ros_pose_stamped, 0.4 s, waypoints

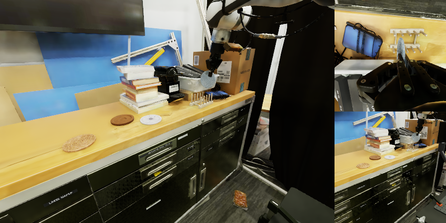R 683 -308 521, 17 5 -98, -11 99 3, 7. Camera 158 338 626, 78 -50 -38, -55 -83 -4
pose: {position: {x: 0.6834, y: -0.3077, z: 0.5215}, orientation: {x: -0.056, y: 0.994, z: 0.022, w: 0.088}}
gripper: {position: 0.0073}

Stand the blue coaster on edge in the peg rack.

pose: {position: {x: 0.6880, y: -0.3104, z: 0.5080}, orientation: {x: -0.054, y: 0.994, z: 0.049, w: 0.083}}
gripper: {position: 0.0000}
